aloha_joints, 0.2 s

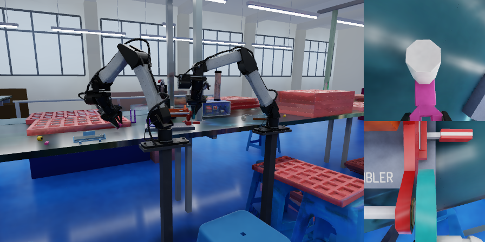R joints 72 122 105 -72 22 88, 190 67 109, 36 -9 -93, -28 -96 -2, 10. L joints 37 113 76 -55 33 11, 331 443 52, 30 -46 -84, 36 -76 55, 23. Camera -882 649 288, 89 -42 -18, -43 -90 0
[0.642, 1.976, 1.318, -0.959, 0.583, 0.196, 0.25, 1.256, 2.127, 1.835, -1.253, 0.380, 1.535, 0.11]

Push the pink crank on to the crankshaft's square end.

[0.597, 1.941, 1.352, -1.141, 0.651, 0.011, 0.00, 1.254, 2.123, 1.829, -1.259, 0.379, 1.534, 0.00]
